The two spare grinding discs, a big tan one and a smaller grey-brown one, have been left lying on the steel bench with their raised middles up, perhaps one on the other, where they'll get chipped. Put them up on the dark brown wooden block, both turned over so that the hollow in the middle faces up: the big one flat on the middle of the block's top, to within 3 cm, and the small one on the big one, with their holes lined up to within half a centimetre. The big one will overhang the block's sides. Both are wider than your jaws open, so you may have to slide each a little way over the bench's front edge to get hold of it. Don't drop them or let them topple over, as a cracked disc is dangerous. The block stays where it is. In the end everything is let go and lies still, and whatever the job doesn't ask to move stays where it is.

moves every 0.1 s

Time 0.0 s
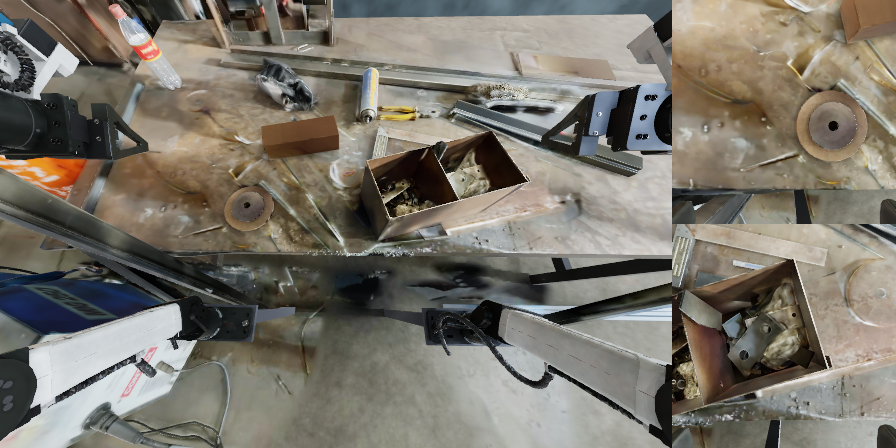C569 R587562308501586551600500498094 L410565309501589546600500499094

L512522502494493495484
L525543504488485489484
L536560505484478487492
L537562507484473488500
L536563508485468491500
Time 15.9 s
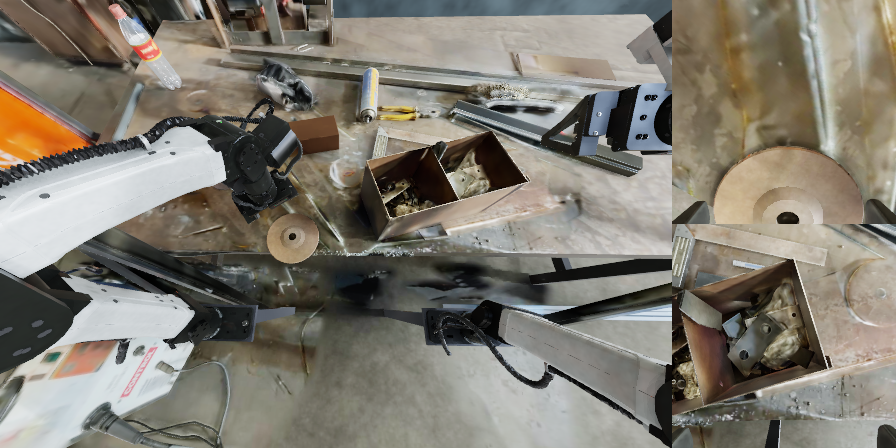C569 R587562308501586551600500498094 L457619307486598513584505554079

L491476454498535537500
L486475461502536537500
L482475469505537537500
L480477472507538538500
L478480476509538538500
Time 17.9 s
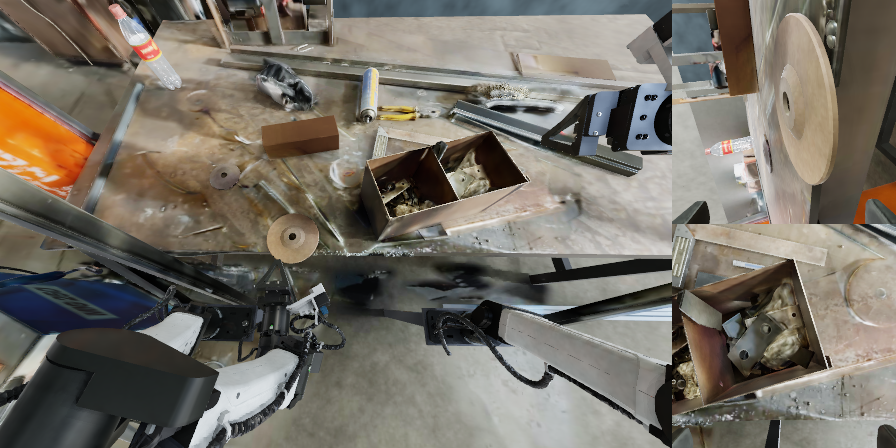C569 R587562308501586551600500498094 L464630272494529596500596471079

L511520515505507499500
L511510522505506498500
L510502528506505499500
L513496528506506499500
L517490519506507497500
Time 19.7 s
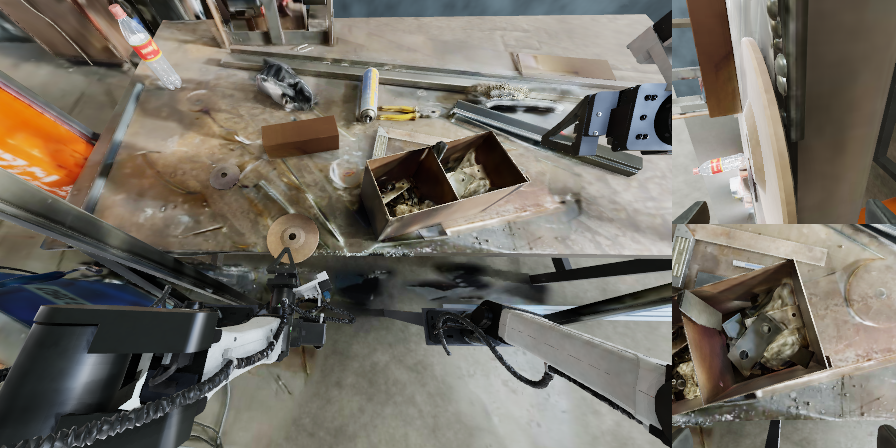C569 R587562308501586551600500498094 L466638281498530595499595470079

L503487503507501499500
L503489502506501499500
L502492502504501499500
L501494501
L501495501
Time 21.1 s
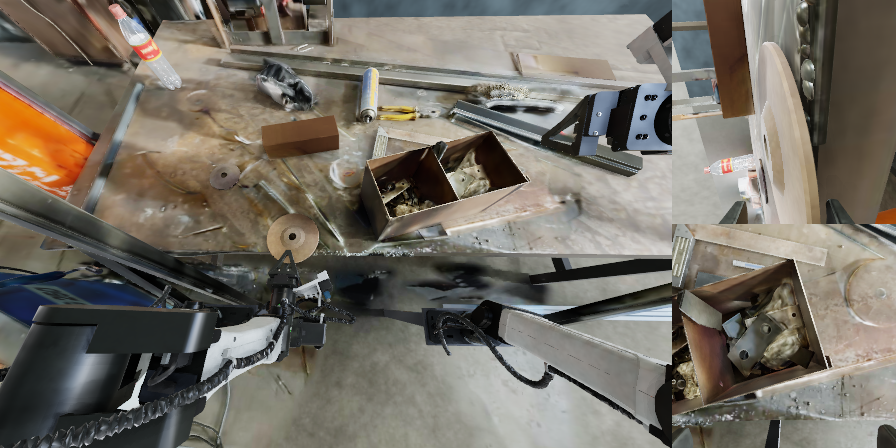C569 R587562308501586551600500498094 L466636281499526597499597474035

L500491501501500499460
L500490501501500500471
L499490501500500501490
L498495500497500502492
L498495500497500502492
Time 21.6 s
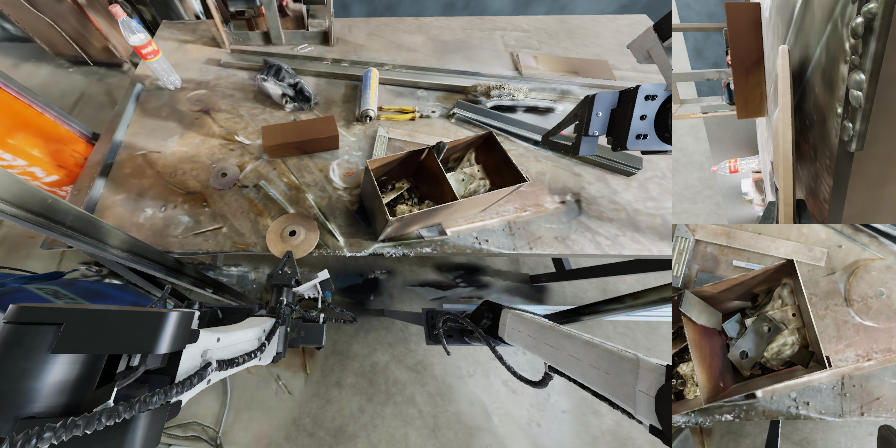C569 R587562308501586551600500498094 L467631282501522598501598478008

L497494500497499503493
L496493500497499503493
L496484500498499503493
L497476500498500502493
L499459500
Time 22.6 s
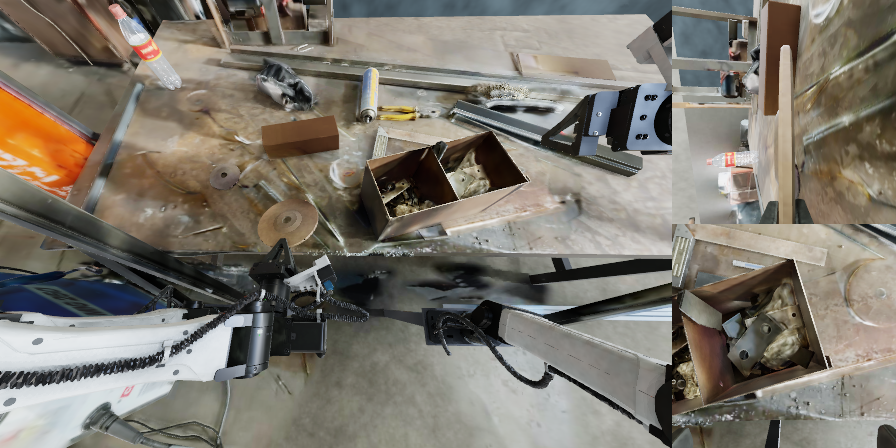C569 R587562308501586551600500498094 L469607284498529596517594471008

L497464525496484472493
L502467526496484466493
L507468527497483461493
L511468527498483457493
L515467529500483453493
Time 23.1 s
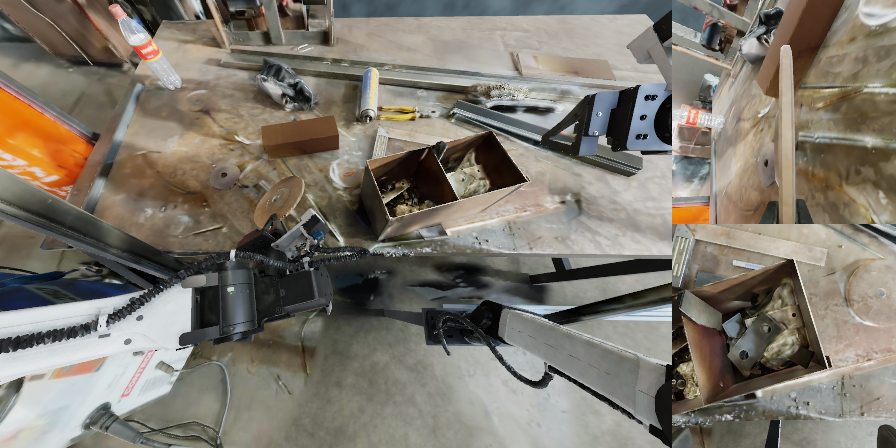C569 R587562308501586551600500498094 L466599293488537592550582473008

L517466530501483451493
L517465532503482449493
L518464533504482448493
L518466534506482447493
L519469535507482447493
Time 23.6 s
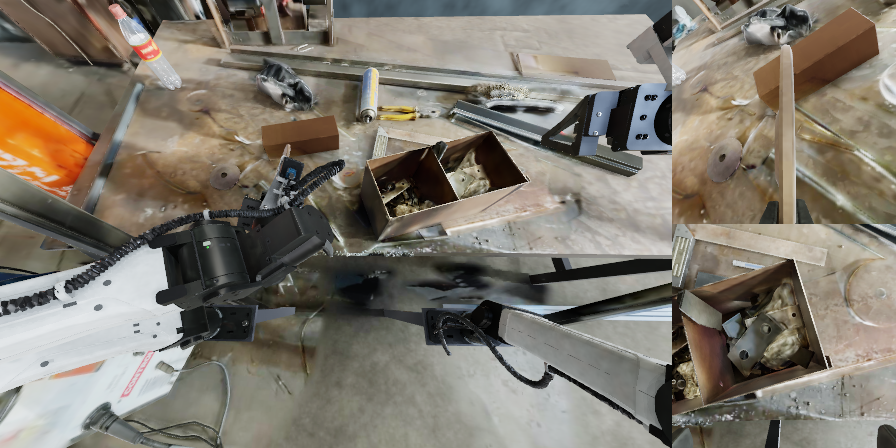C569 R587562308501586551600500498094 L468591306486545588591541493008

L520471537508483447493
L521472539509483447493
L521472541510483446493
L522471542512484446493
L522471543514484445493
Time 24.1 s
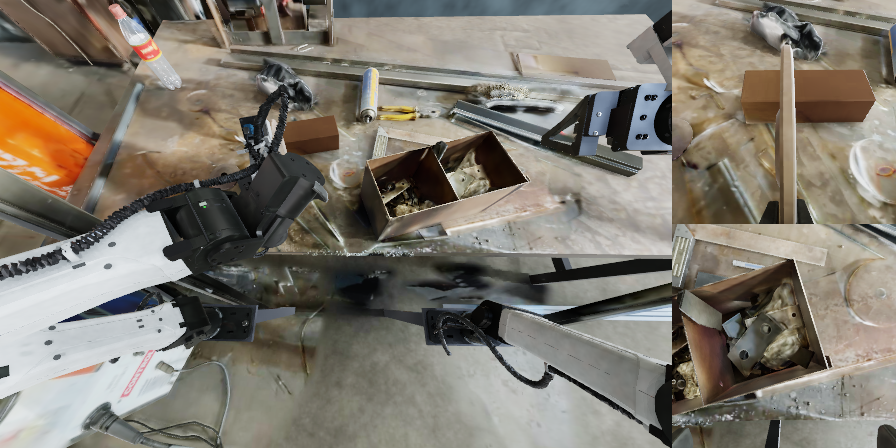C569 R587562308501586551600500498094 L468588318487546588598492519008

L522471544515485445493
L521470546517485444493
L520469548519486444493
L519468549522487443493
L518467549523488443493
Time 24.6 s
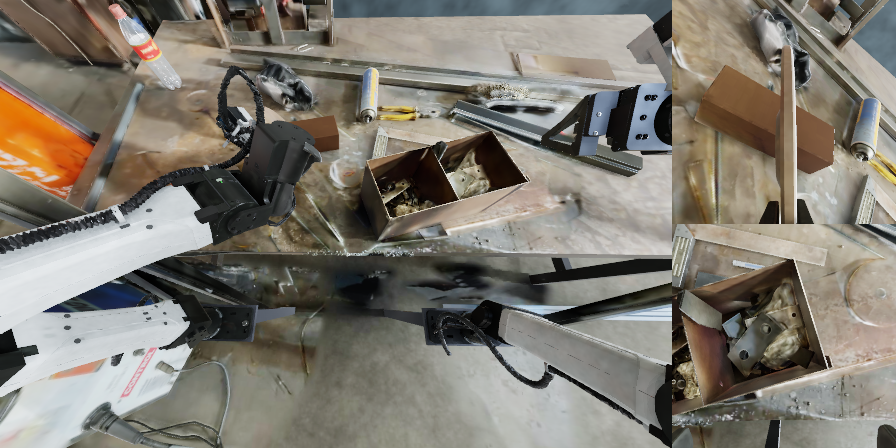C569 R587562308501586551600500498094 L469588333489541590574443535008

L516468549525489443493
L514471548526490444493
L512475547527491446493
L510477545528492448493
L509482539526495456493
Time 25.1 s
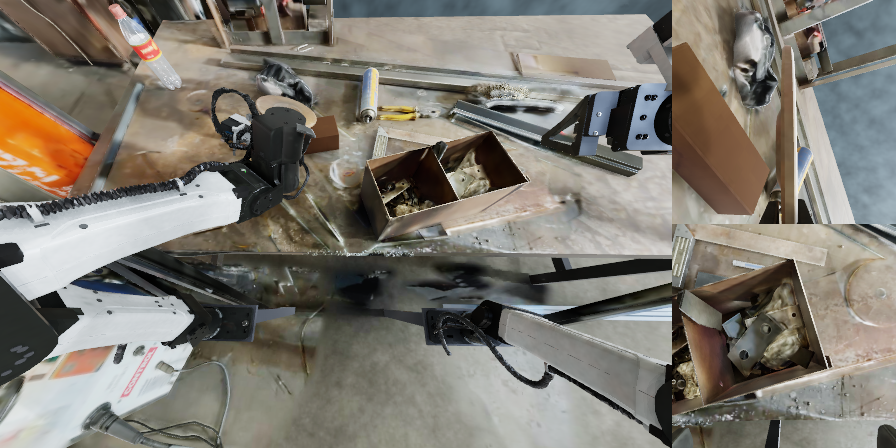C569 R587562308501586551600500498094 L469589347488529595533411531008

L508484534524498462493
L509490526521501471493
L509495522518502478493
L510500519515504484493
L510504518514504487493
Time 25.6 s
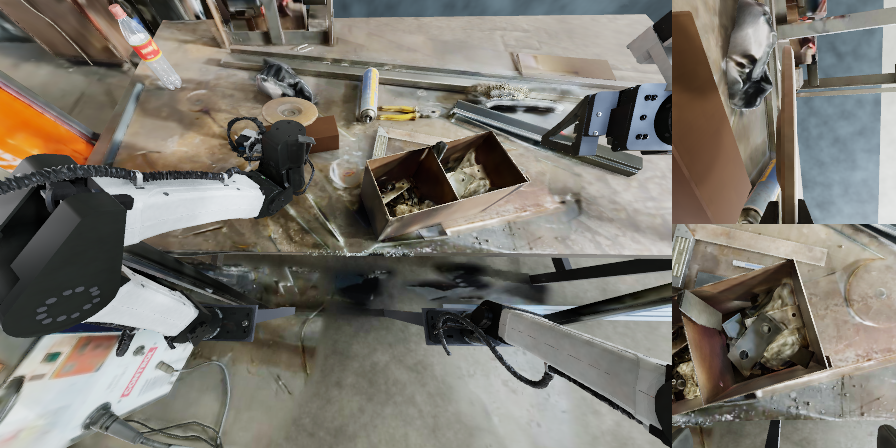C569 R587562308501586551600500498094 L468599356487521597509403522008

L509505517513505488493
L509506517513505489493
L509494513512505489493
L510482510513505490493
L510473507513505490493
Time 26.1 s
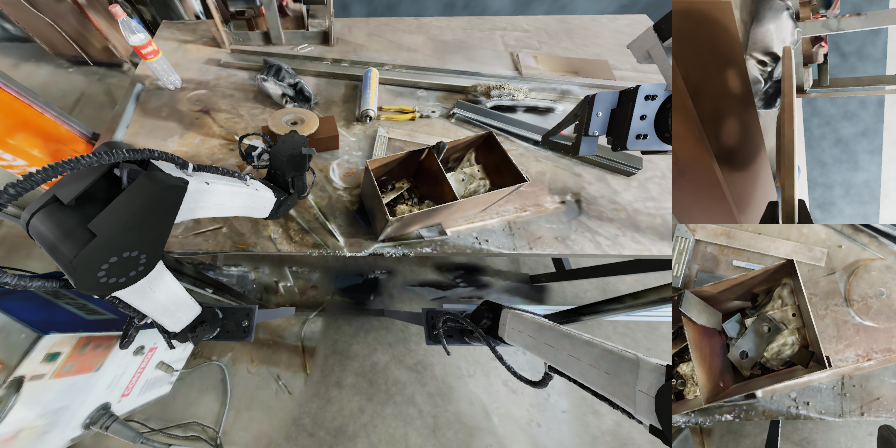C569 R587562308501586551600500498094 L468608359488520597508403521008

L510472507513504490493
L509476506511504491493
L509477506511504492493
L509477506510504492493
L509477506510504492493
L509478506510504492493
L509478506510504492493
L509478506510504492493
L509478506510504492493
L509478506510504492493
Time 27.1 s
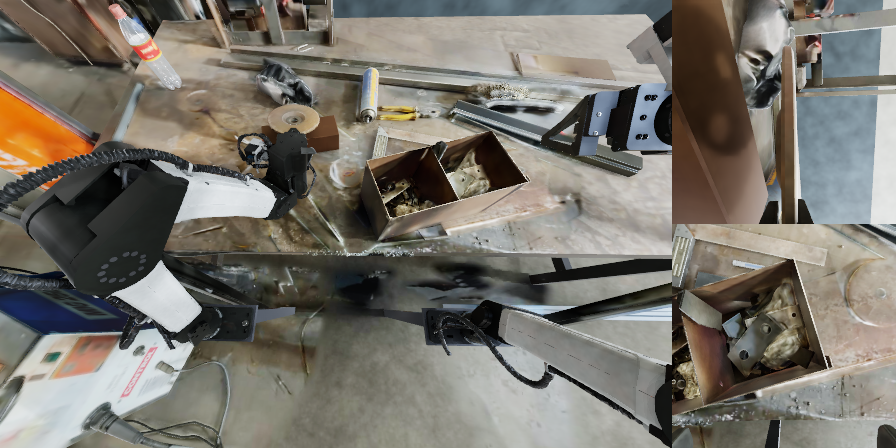C569 R587562308501586551600500498094 L469607359489518598506402519008

L508479506510504492493
L507481505509503493493
L505484504507502494493
L503486504506501495493
L502487504506501496493
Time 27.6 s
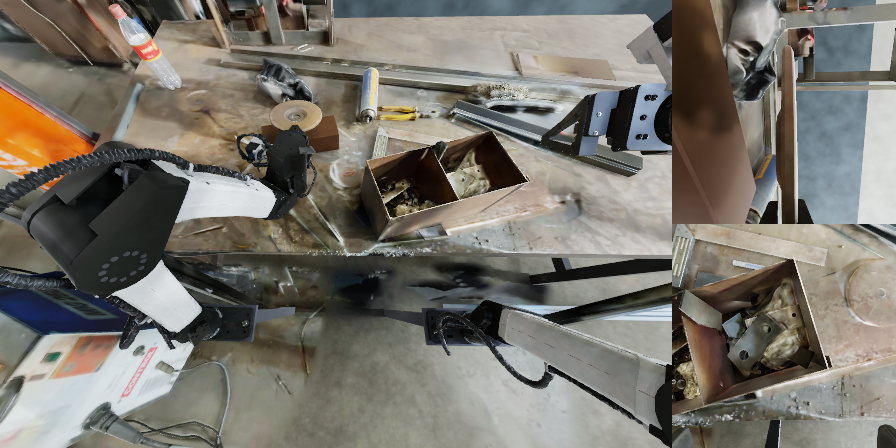C569 R587562308501586551600500498094 L470605360491516598504401516008

L502486504506501496493
L502486504506501496493
L502487503506501496493
L502487503506501496493
L502487503506501496493
L502488503505501496493
L502488503505501497493
L502489503505500497493
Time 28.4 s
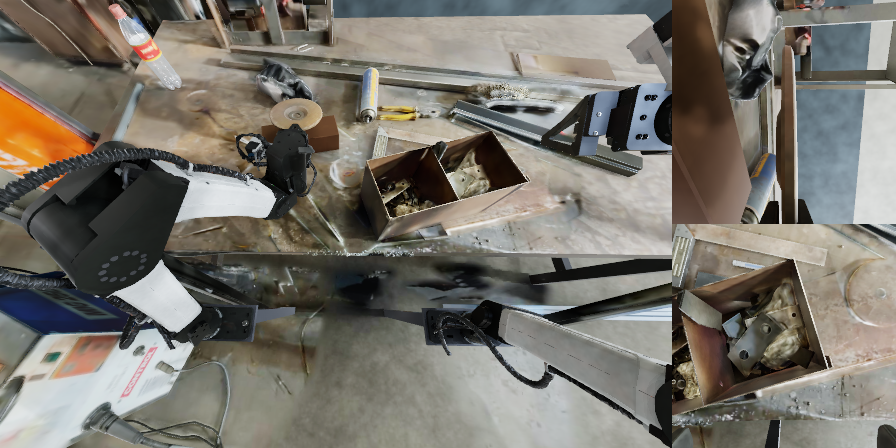C569 R587562308501586551600500498094 L470604360492514599503401515008

L502490503505500497493
L501490503504500497493
L501490502504500497493
L501489502504500498493
L501489502504500498493
L500499502505500497493
L499508502505500497493
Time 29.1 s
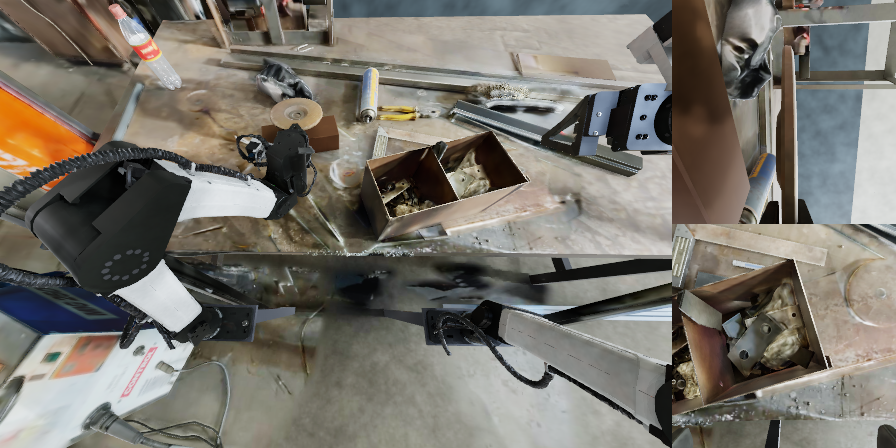C569 R587562308501586551600500498094 L470605361492513599502401514008

L499516501505500497493
L498519500504500497493
L498513500505500497493
L499507500506500497493
L500502500506500496493
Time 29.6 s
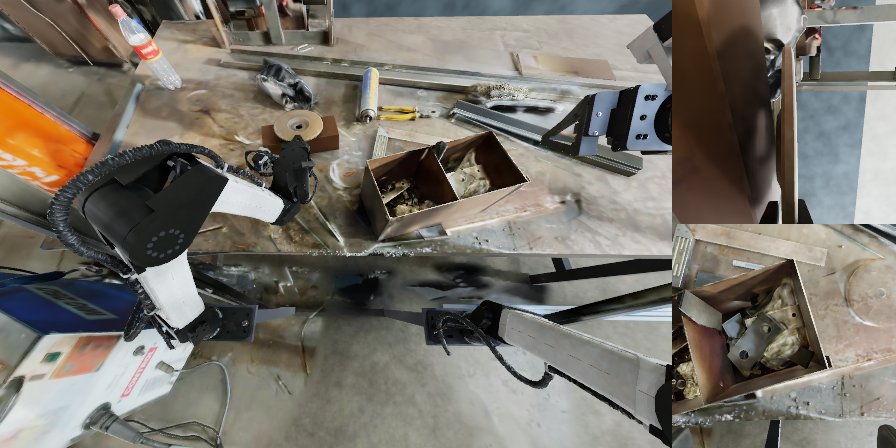C569 R587562308501586551600500498094 L470615361492513599502401514008

L500502500505500497493
L499503500505500497493
L499504500504500498493
L499505499504500498493
L499506499503500499493
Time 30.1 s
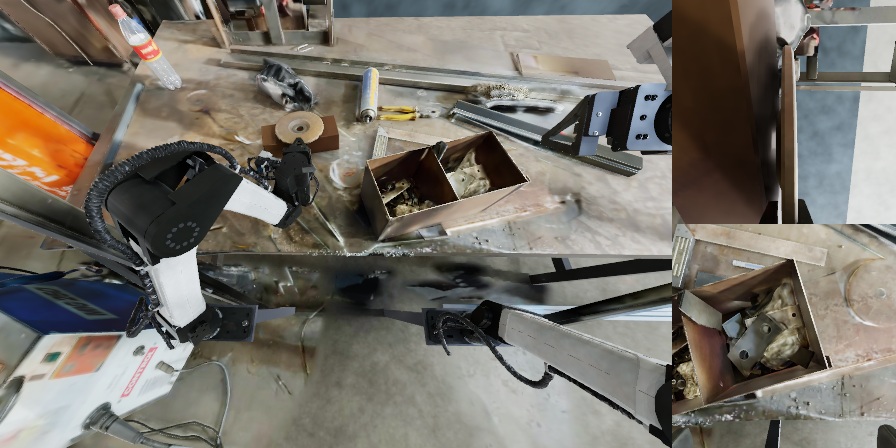C569 R587562308501586551600500498094 L470617361492510599500401510008

L499505499
L499505499
L499504499
L499504499
L499504498
L499504498
L499504498
L499504499
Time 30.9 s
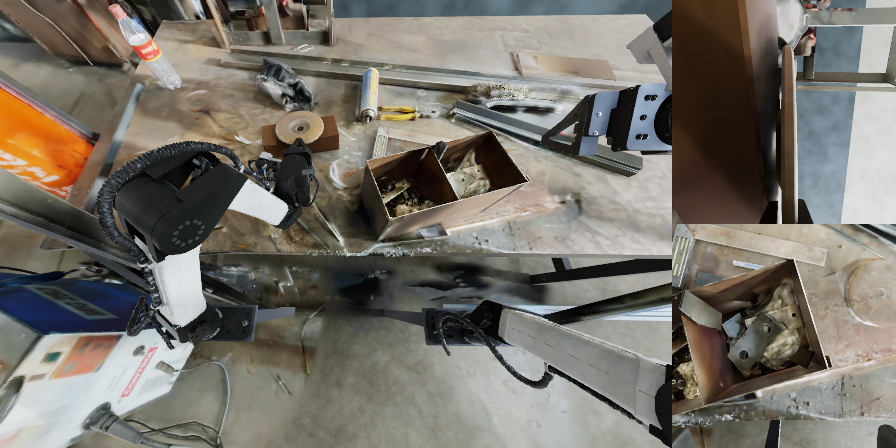C569 R587562308501586551600500498094 L470618361492509599498400509008

L499504498
L499504499
L498504499
L499504499
L499504498
L499504498
L499504498
L499504499
L498504499
L499504499
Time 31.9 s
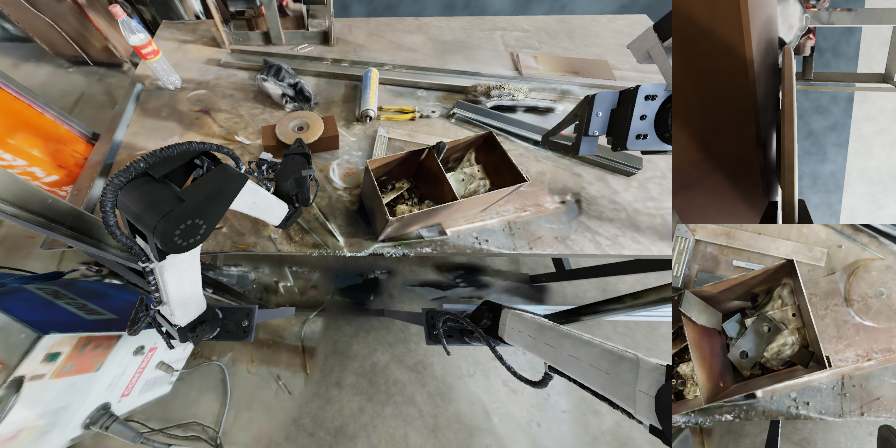C569 R587562308501586551600500498094 L470618361492508599498400508008

L499504498
L499504498
L498503499
L499503499
L499504499
L499503499
L499503499
L499503498499500501540
L499504497499500501540
L499504495499500502540
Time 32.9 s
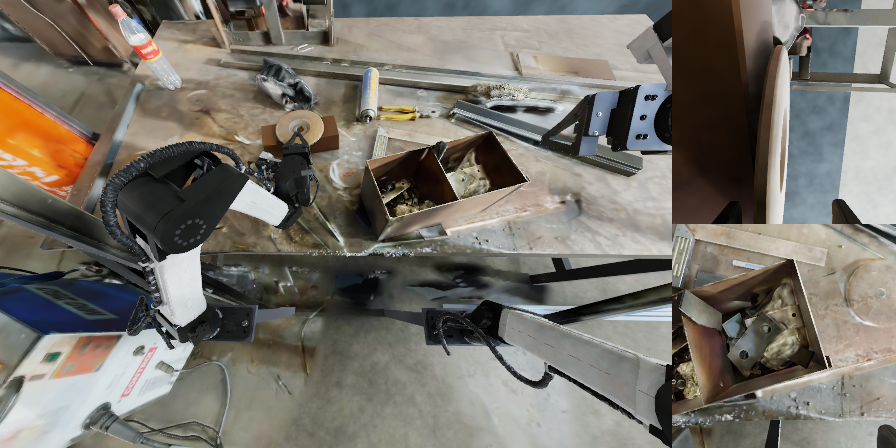C569 R587562308501586551600500498094 L470617361492507599497400507050

L499507493497500502514
L500507484497500503507
L500505477497500503500
L500499469497500502500
L503488465
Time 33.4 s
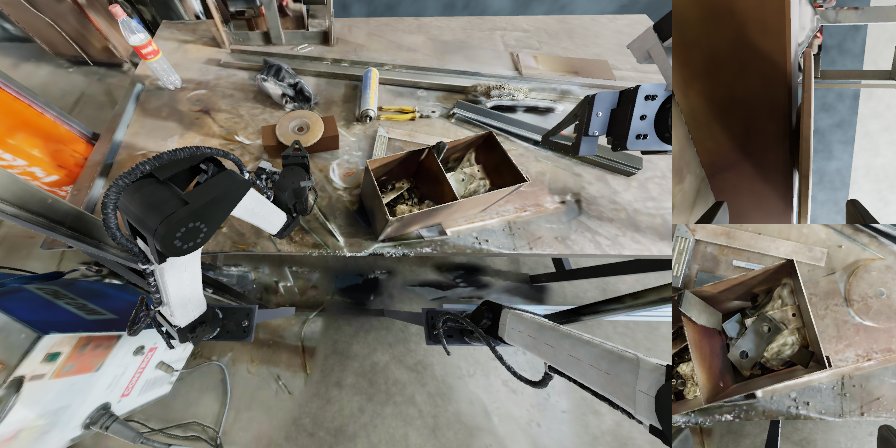C569 R587562308501586551600500498094 L470621354494511599500401511060

L502466467
L501451471502497499500
L493451478498496504500
L487461482493496510500
L474485490484497522500
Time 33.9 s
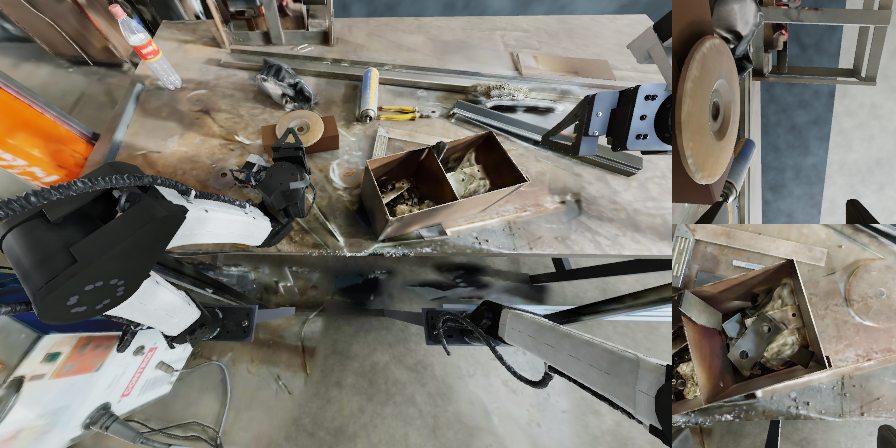C569 R587562308501586551600500498094 L471600346494503600495400503060

L466505495477498531500
L460519499471500537500
L458524502467502539500
L462522501465505538500
L465518501464508536500
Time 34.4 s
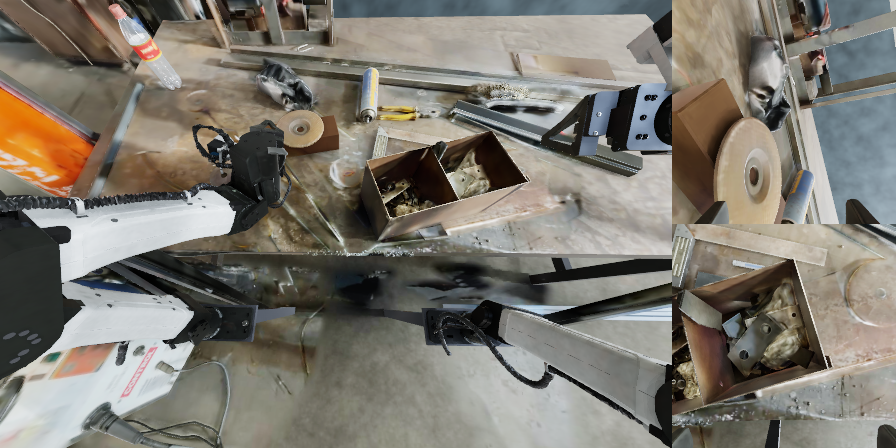C569 R587562308501586551600500498094 L455598349485526595529409529060

L464519498462510533500
L461521496461511531500
L460523493459512528500
L460523491458513526500
L459524490456514522500
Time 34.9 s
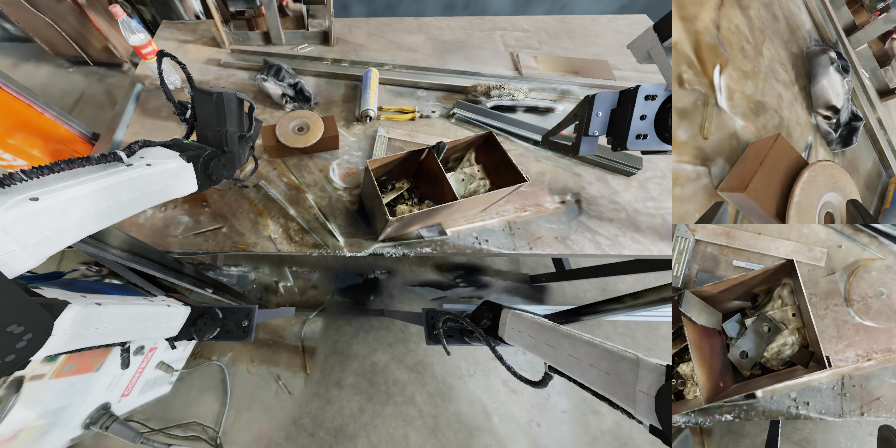C569 R587562308501586551600500498094 L438598354479553582555437555060

L459531488454515520500
L458542486450516516500
L458547481449516512500
L458546480449517506500
L459543477450518502500
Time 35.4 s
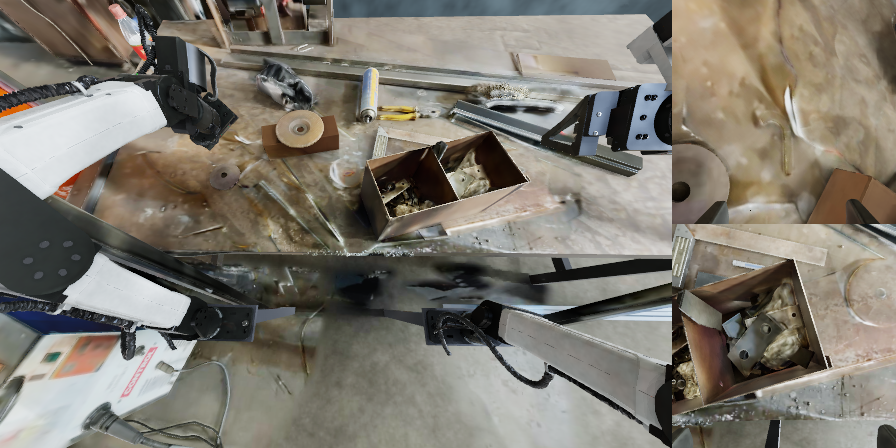C569 R587562308501586551600500498094 L418606361478581554569474568060

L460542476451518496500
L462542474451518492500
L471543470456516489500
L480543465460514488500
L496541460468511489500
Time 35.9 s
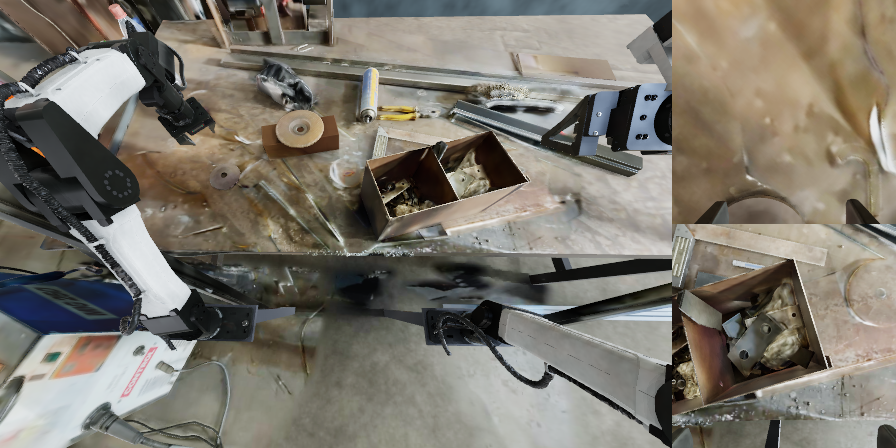C569 R587562308501586551600500498094 L398620364488597522576495564060

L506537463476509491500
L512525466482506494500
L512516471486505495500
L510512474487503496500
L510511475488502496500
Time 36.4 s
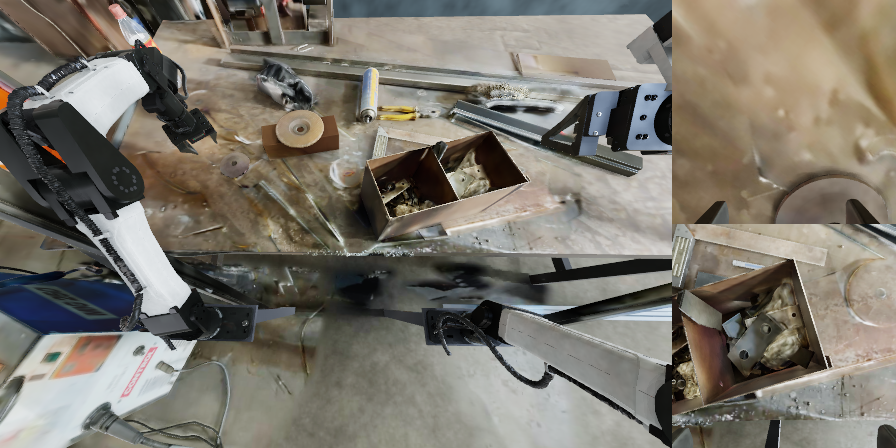C569 R587562308501586551600500498094 L398625362492599515579497561060

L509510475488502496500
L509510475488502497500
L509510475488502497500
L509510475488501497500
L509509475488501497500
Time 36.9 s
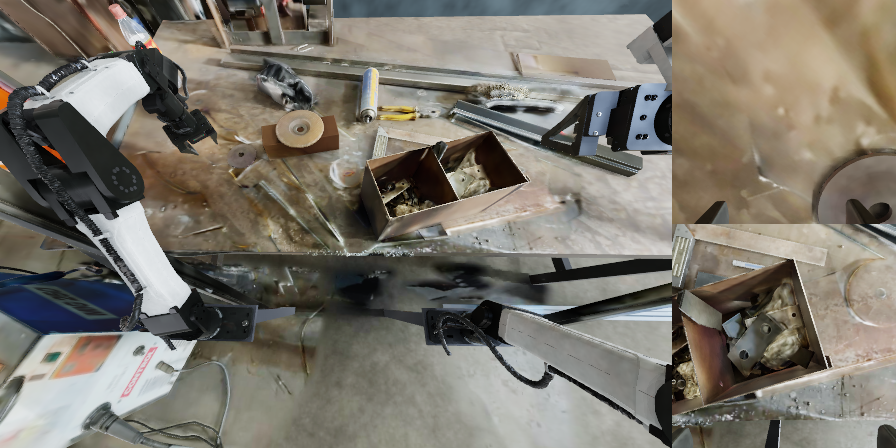C569 R587562308501586551600500498094 L398626361493599514579497561060

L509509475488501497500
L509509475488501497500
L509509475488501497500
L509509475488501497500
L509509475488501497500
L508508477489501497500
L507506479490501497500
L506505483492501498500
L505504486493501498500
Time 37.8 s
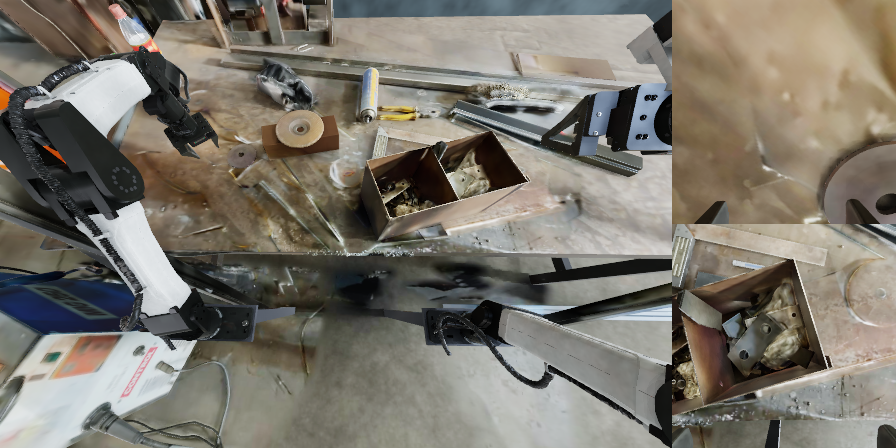C569 R587562308501586551600500498094 L399627359494599510580498561060

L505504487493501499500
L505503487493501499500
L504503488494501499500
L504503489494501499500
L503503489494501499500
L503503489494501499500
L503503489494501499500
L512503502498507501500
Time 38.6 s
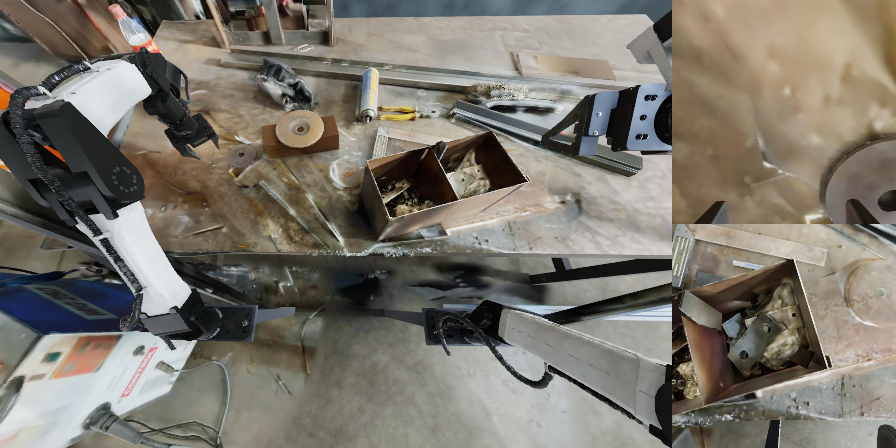C569 R587562308501586551600500498094 L400627358495599509580499560060

L520504515502514502500
L520504517503513503500
L521502527507516504500
L519499536511517505500
L512498535511514504500
